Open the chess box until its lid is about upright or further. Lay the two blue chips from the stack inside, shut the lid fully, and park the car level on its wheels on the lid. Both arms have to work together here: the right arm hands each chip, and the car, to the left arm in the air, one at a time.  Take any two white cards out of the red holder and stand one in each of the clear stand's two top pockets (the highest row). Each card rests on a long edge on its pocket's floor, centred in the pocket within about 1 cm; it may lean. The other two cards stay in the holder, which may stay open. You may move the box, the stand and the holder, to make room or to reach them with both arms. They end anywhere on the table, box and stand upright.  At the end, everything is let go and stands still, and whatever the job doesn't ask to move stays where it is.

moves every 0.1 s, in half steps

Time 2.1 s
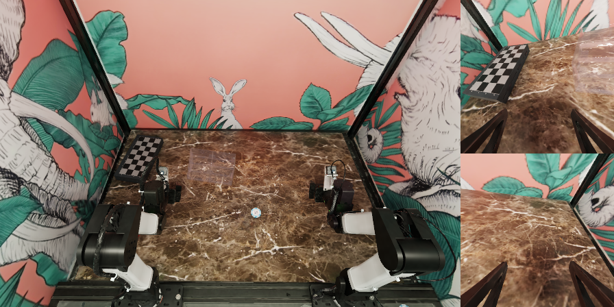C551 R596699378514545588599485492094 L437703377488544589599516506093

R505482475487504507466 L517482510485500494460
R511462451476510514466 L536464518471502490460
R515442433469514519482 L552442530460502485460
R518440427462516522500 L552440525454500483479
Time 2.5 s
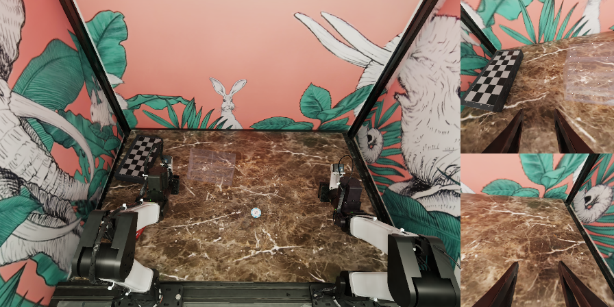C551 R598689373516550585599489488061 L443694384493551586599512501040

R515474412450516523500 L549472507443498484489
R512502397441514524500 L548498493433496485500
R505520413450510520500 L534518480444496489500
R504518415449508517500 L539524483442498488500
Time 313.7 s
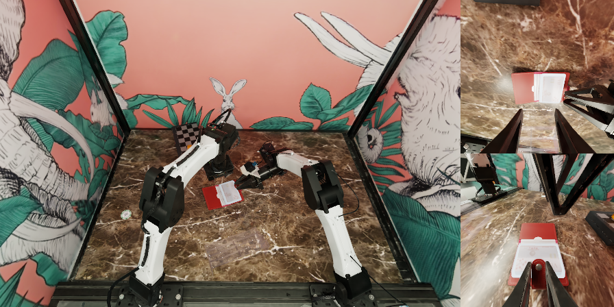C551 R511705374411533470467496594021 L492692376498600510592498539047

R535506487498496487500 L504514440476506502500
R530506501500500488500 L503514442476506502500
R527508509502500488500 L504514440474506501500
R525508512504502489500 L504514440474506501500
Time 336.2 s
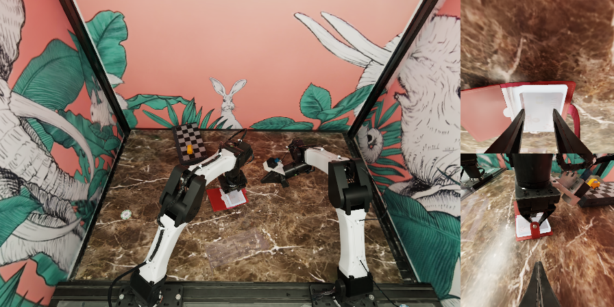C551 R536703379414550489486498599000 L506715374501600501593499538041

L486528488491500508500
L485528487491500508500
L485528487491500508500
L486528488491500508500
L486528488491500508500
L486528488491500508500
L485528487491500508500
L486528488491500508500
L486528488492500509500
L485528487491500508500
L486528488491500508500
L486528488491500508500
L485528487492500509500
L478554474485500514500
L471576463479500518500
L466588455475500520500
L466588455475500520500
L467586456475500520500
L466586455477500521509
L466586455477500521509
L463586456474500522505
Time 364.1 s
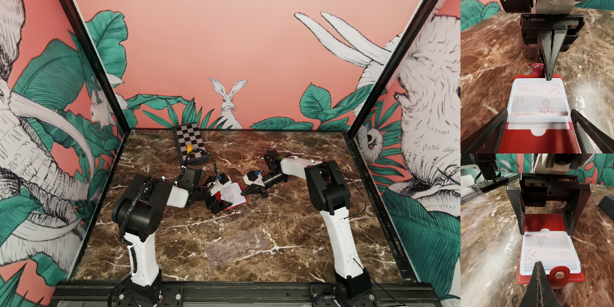C551 R516712369414542472468497595000 L500713370578554530538497408092

R502506497 L499512502
R502506497 L497510501
R502506497 L497512501
R502506497 L498512499
R502506497 L497512501
R502506497 L497512501
R502506497 L498512499
R502506497 L498512499
R502506497 L498512499
R502506497 L498512499
R502506497 L498512499
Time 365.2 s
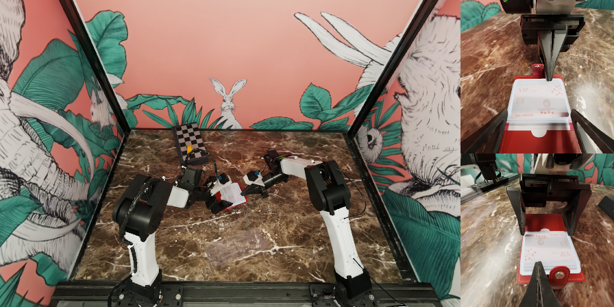C551 R516712369414542472468497595000 L500714370578554531538498408092

R502506497 L498512499
R502506497 L498510499
R502506497 L498508499
R502506497 L498508496
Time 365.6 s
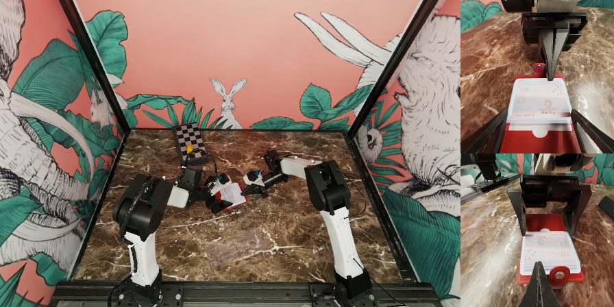C551 R516712369414542472468497595000 L500714371578554531539498408092

R502506497 L498508496
R502506497 L498508496
R502506497 L499506497
R502506497 L498506496
R502506497 L498506496
R502506497 L498508496
R502506497 L498508496
R501506498 L501508494497500501495
R501506498 L502508492497500501495
R502506497 L502508492497500501495
R502506497 L503508490496500500495
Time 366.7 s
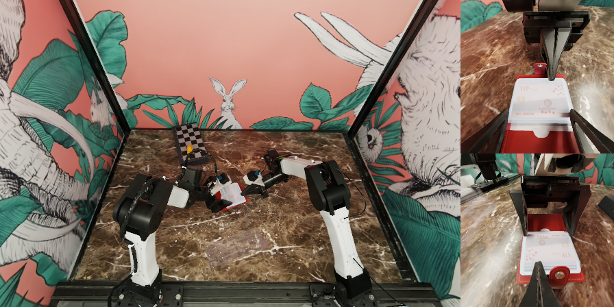C551 R516712369414542472468497595000 L500714371577555532539499408088

R502506497 L501508489496500500495
R502506497 L501508489496500500495
R501506498 L501508489496500500495
R501506498 L500508491497500501495
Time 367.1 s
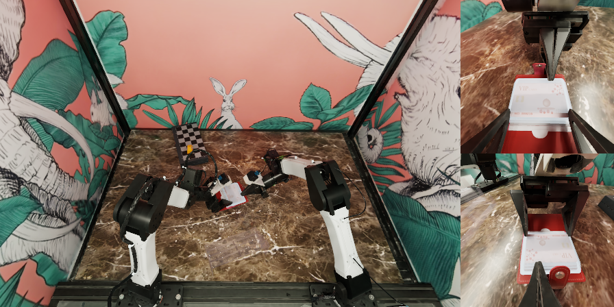C551 R516712369414542472468497595000 L500714371578555532539499408084

R501506498 L500508491497500501495
R501506498 L500508491497500501508
R502506497 L500506491
R501506498 L500508491
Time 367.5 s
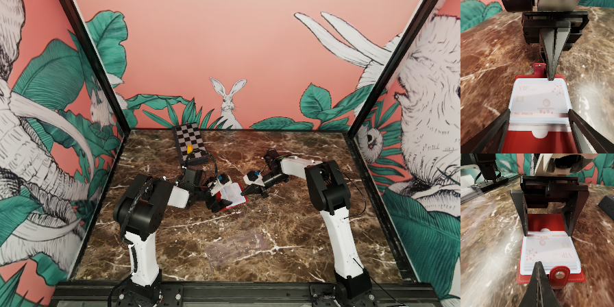C551 R516712369414542472468497595000 L500714371578555532539499408084

R501506498 L500506491
R501506498 L500506491
R502506497 L500506491
R501506498 L500508491
R501506498 L500508491
R501506498 L500506491
R501506498 L500506491
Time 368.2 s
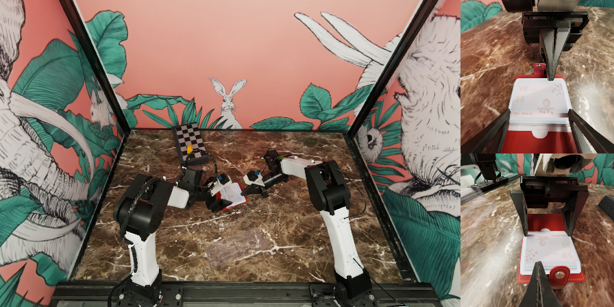C551 R516712369414542472468497595000 L500714371578554532539499408084

R502506497 L500506491
R501506498 L500506491
R501506498 L500506491
R501506498 L500506491
R502506497 L494506490
R502506497 L486504488
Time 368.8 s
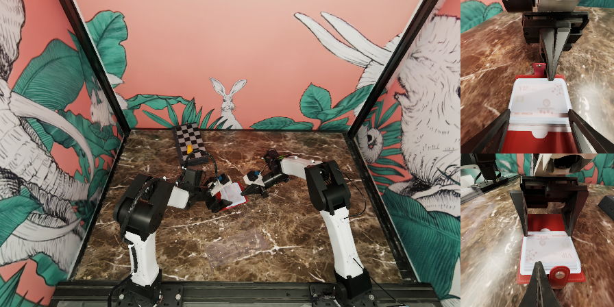C551 R516712369414542472468497595000 L500714371578554533539499408084

R502506497 L480504486
R501506498 L475502484
R501506498 L462502478
R501506498 L451500472
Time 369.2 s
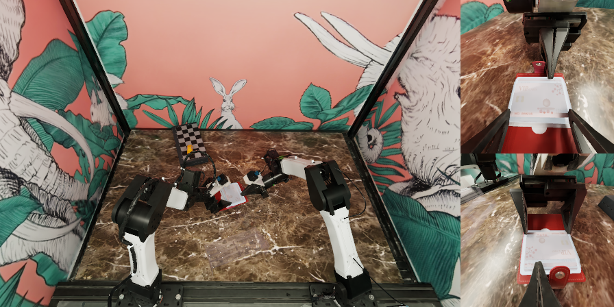C551 R516712369414542472468497595000 L499714370578554533540499408084

R501506498 L443502470495504502500
R501506498 L443500470495504502500
R503504499 L440496473
R503502502 L437492474
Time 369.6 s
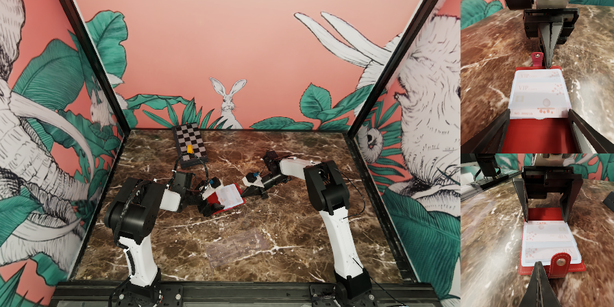C551 R516714368415544471467498594000 L491714366578554532539498408084

R502496504 L444472477
R503492506 L450454479
R505492507 L456438480
R504488509 L460430482
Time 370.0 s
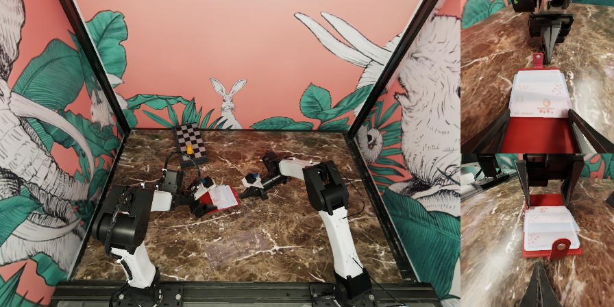C551 R516715367415544471467499594000 L484710364576557532540498409084

R504486509 L475444488
R504486509 L490458494501504494500
R504486509 L496466502504504493500
R504486509 L499466506507504492500
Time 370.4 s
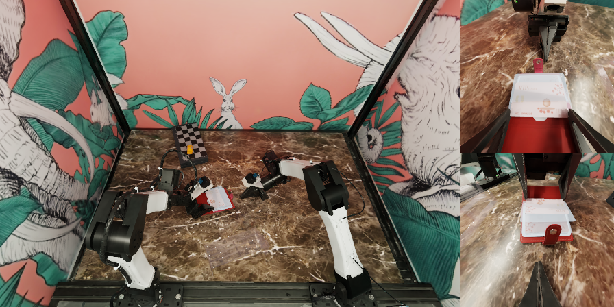C551 R516715367415544471467499594000 L482708362575559530540495409084

R504486509 L498466508507504492500
R504486509 L499464511509504492500
R504486509 L499464511509504492500
R504486509 L499464511509504492500
R502488508 L499464511509504492500
R501488507 L499464511509504492500
R501488507 L499464511509504492500
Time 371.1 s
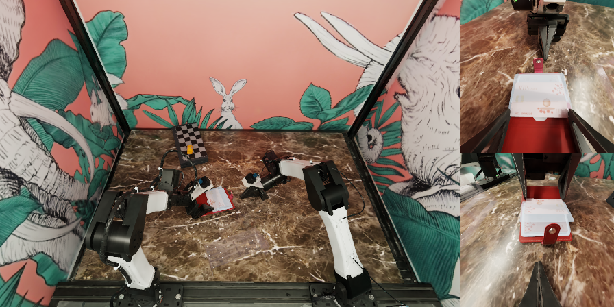C551 R516715367415544471467499594000 L482708361575559530540495409084

R501488507 L499464511509504492500
R501488507 L500466512508504493500
R502488508 L500472512507502495500
R502488505 L501484507
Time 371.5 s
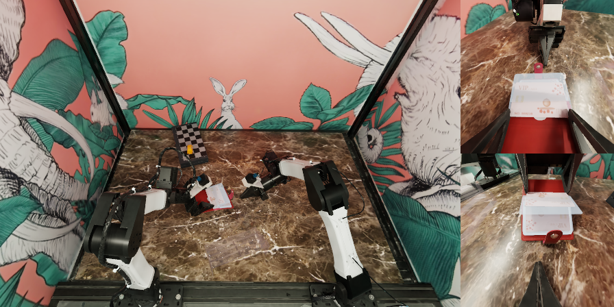C551 R516715367415544471467499594000 L482704363577555530539497408084

R500488504 L499494502
R500488504 L499496502
R500488504 L499496502
R502488505 L499496502
R502488505 L499496502
R500488504 L499496502
R500488504 L499496502
R500488504 L499498502
R500488504 L499498502
R500488504
R500488504
R493470496 L499512502
R486452488 L502526501
R471442482 L502538501
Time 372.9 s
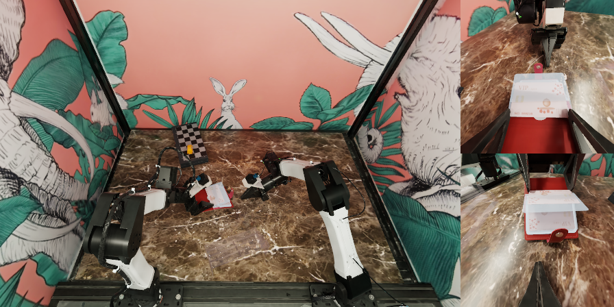C551 R516715366416546470468502595000 L482704363578554532539498408084

R457434483504500505500 L503552499
R436432487508500509500 L505560496
R427430491511500513500 L505558496
R428436498511502513500 L505548496
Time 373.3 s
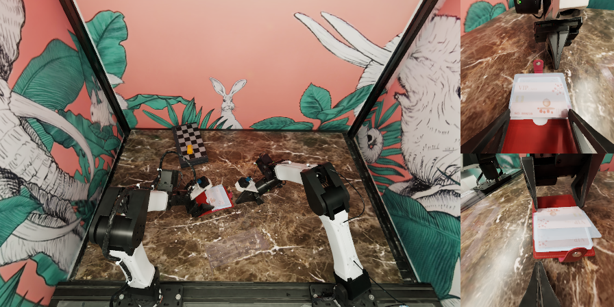C551 R509713360418548468467505594000 L482710364578554531539498408084

R431442505512502516500 L505540496
R444454510512502516500 L506530494
R454460513512502516500 L504526493
R461468512512500516500 L504522493
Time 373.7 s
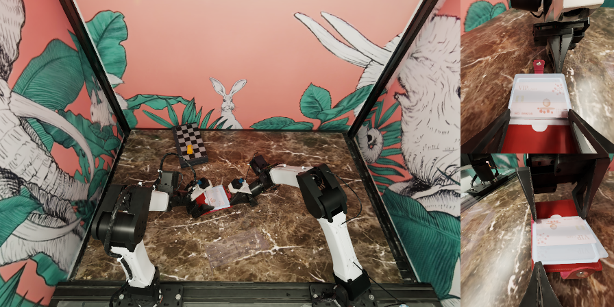C551 R504714360418548470469506595000 L482711364578554532539499408084

R465472510512498516500 L503524490
R467474506512498516500 L503524490
R469480503510496515500 L503524490
R472486500508496514500 L504524489
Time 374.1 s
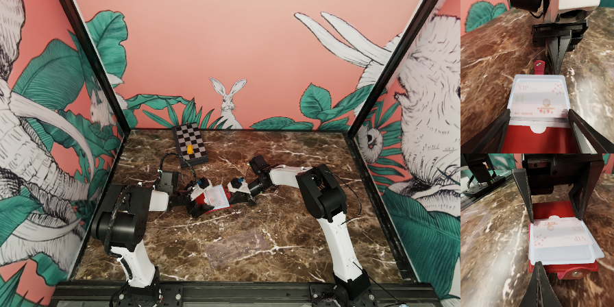C551 R503714360417547471470504595000 L482711365578554533539499408084

R474488501509496512500 L504524489
R474494501509494512500 L504524489
R475500500510494510500 L503524490
R475502500508494509500 L503524490
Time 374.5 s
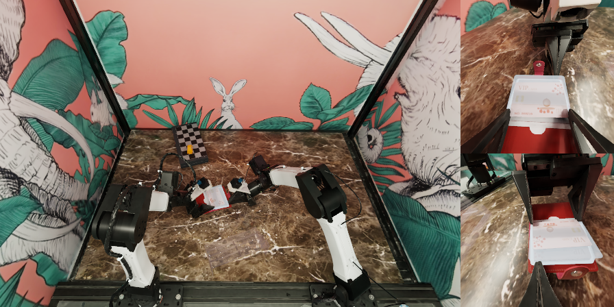C551 R503714361416547472470504595000 L482712365578554533539499408084

R477502501508494509500 L503522490
R478502499508494509500 L503518490
R478502499508496509500 L503518490
R478502499508496509500 L503516490
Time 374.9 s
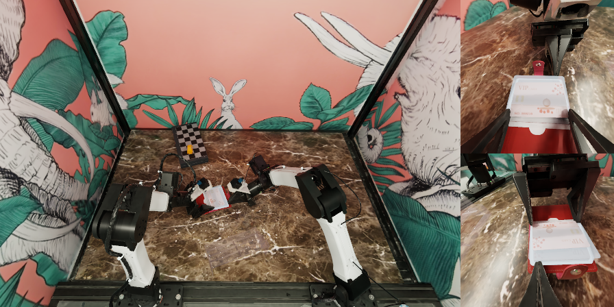C551 R502714361416546472470503595000 L482712364578554532539499408084

R478502499507496508500 L503516490
R479502500508496507500 L502516492
R479502500508496507500 L502516492
R479502500508496507500 L502516492
R479502500508496507500 L502516492
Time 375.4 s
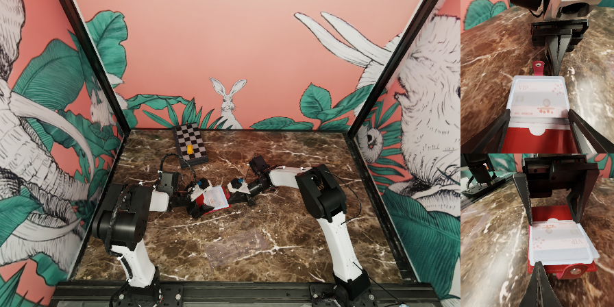C551 R502714361415545472470502595000 L482712364578554532539498408084

R479502500506496506500 L502516492
R479502500506496506500 L502514492
R482502499506496506500 L504510493
R482502499506496506500 L504508493
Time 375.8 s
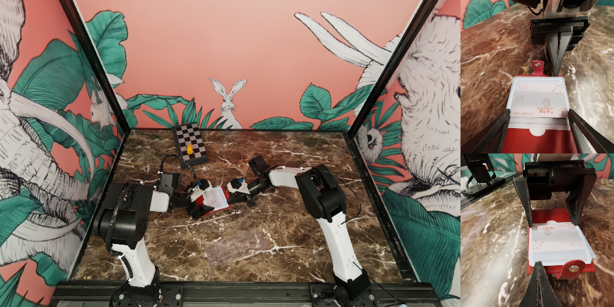C551 R502714361415545472470502595000 L482713364578554532539498408084

R483502497504496505500 L504506493
R483502497504496505500 L504506493
R483502497504496505500 L503506495
R483502497504496505500 L503506495
R483502497504496505500 L503506495
R483502497504496505500 L503504495
R485502498505496503500 L503504495
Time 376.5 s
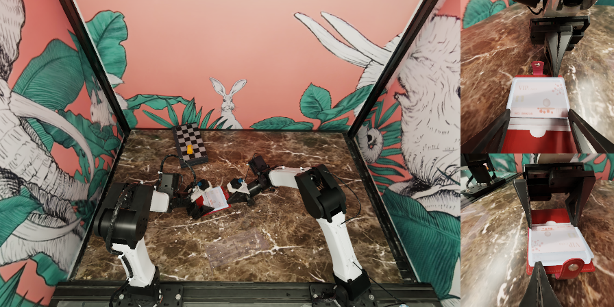C551 R502714361415545472469501595000 L482713364578554532539498408084

R485502498505496503500 L503504495
R485502498503496502500 L503504495
R486502497 L503504495
R486502497 L503504495
R488502498 L503504495
R488502498 L503504495
R486502497 L501504494
R488502498 L501504494
R488502498 L501502494
R498524496501498494500 L501502494
R508546493500500484500 L501502494
R518566492498502476500 L501502494
R528586491495504468500 L501502494
R526584490494504469500 L492504491
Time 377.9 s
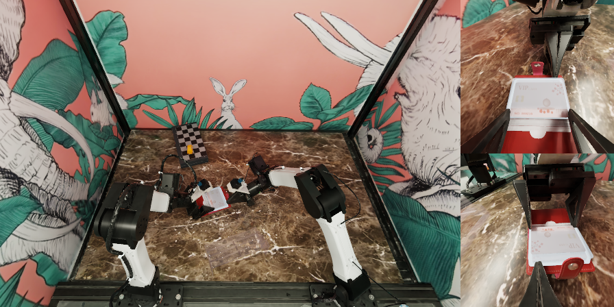C551 R502714361415545472469501595000 L482714364577555532540499408084

R526582491496504470500 L480504486
R526582491496504470500 L465502480
R526582491496504470500 L452502475
R526582490496504470500 L442498472
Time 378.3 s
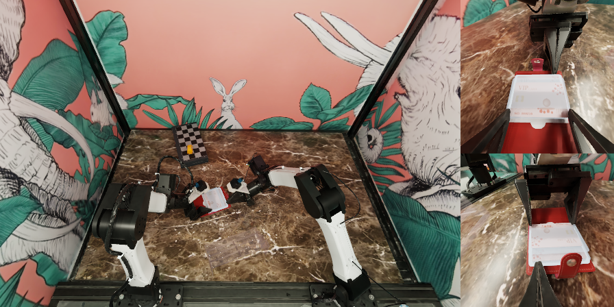C551 R501714361415544472469501595000 L479714363578554532539498408084

R528582491496504470500 L437496469
R528584491496504470500 L437492469
R528584491496504470500 L435490468
R528584491497506469500 L451492477
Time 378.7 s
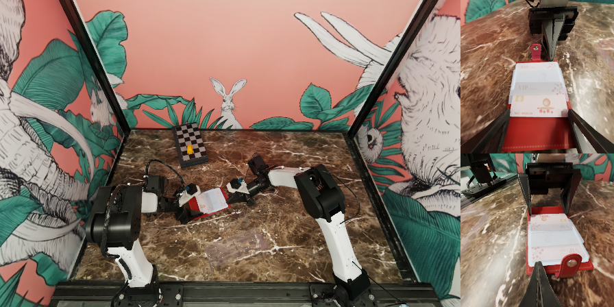C551 R501714361415544471468500595000 L471714359578554531538497408084

R528582491495506468500 L468492484
R530582492495506468500 L482492492
R530584492495506468500 L487490495
R530584492495506468500 L488490498
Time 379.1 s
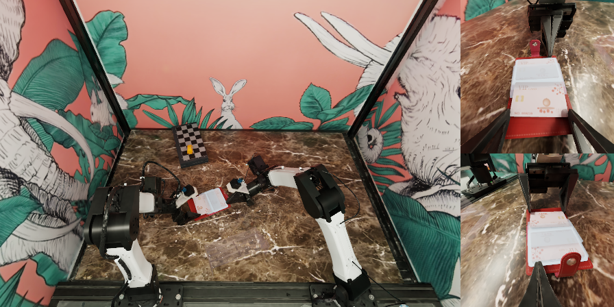C551 R501714361415544471468500595000 L469715358578555531538497408084

R530582492495506468500 L488490498
R530584492495506468500 L488490498
R525570493497504473500 L488490498
R521558496498504478500 L489490499
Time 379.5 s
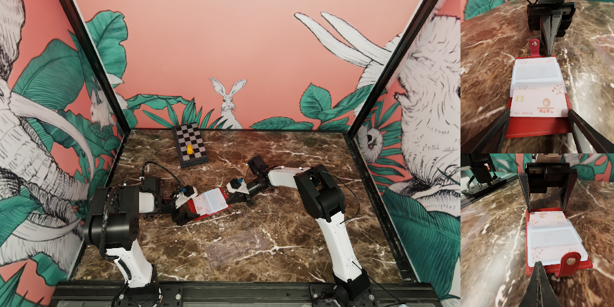C551 R501714361415544471468500595000 L469715358578555530538497408084

R518550496499504481500 L491490500
R515542497500502484500 L494490503
R513538498499502486500 L494492506
R512532500500502488500 L494492506
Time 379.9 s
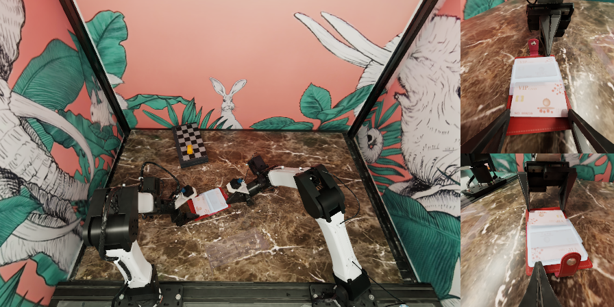C551 R501714361415544471468500595000 L468714357578555530538497408084

R509526500501502489500 L494492506
R506522501500502491500 L494492506
R505516503501502494500 L494492506
R505516503501500494500 L494492506
R506516501501500494500 L496492507
R506516501501502494500 L498494508
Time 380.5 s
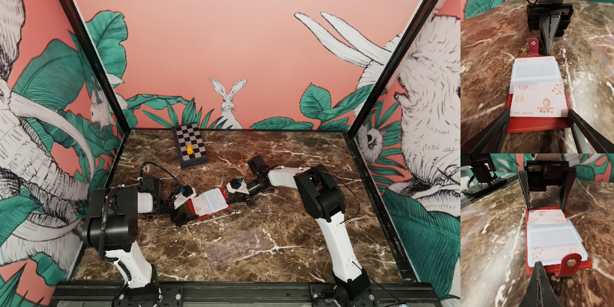C551 R501714361415544471468500595000 L468714357578555530538496408084

R505516503501502494500 L499496506
R505516503501502494500 L499496506
R506518501499502493500 L499496506
R506518501499502493500 L499496506
R506516501499502493500 L499496506
R506516501499502493500 L499496506
R506518501499502493500 L499496506
R506518501499502493500 L499496506
R506518501499502493500 L499498506
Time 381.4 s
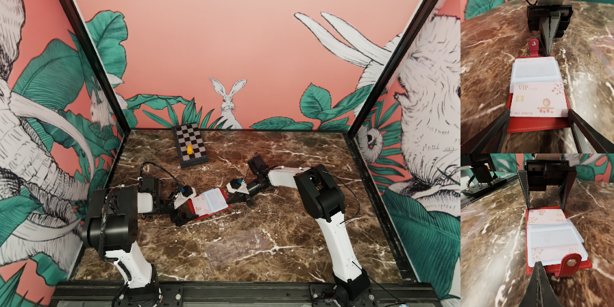C551 R501714361415544471468500595000 L468714357578555530538496408084

R506518501499502493500 L499498506
R506516501499502493500 L500498504
R506516501499502493500 L500498504
R506516501499502493500 L500498504
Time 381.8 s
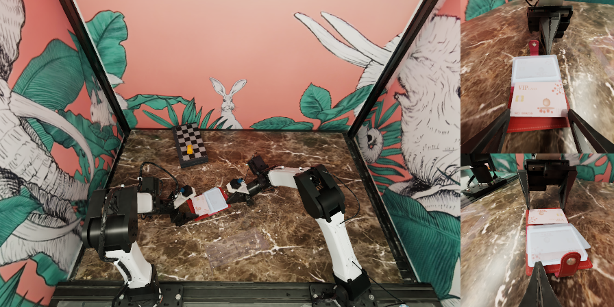C551 R501714361415544471468500595000 L468713357578555530538496408084

R505516503501502494500 L500500504
R505516503501502494500 L500500504
R505516503501502494500 L500500504
R504516500501502494500 L500500504
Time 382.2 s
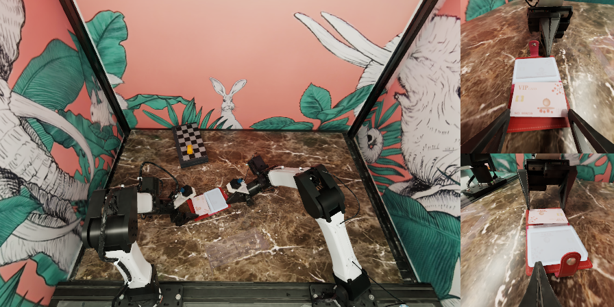C551 R501714361415544471468500595000 L468713357578555530538496408084

R504516500499502493500 L500500504
R506516501499502493500 L500500504
R506516501499502493500 L500500504
R505516503501502494500 L500500504
R505516503501502494500 L498502503
R505516503501502494500
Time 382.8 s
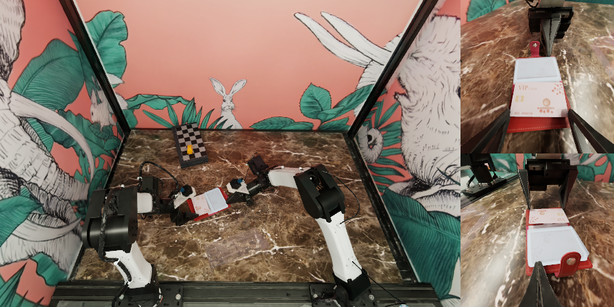C551 R501714361415544471468500595000 L468713357578554531538497408084

R505516503501502494500
R506516501501502494500
R511496504500500496500 L503468499
R518476508501500498500 L506436497
R524458514 L517414491500504504500
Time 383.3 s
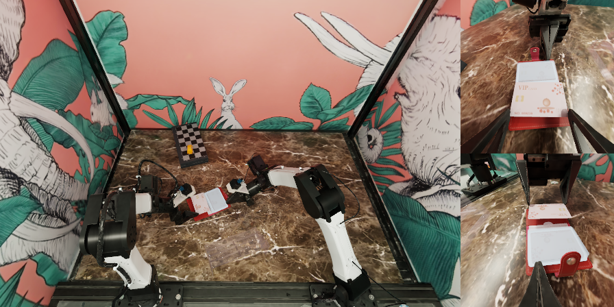C551 R501714361416545471467499594000 L468707357578554532539499408084

R531440518501500503500 L524410486500510509500
R545434526501506503500 L532436472493520521500
R559428538502512504500 L533460461487528532500
R566424546506516506500 L533476454486534541500
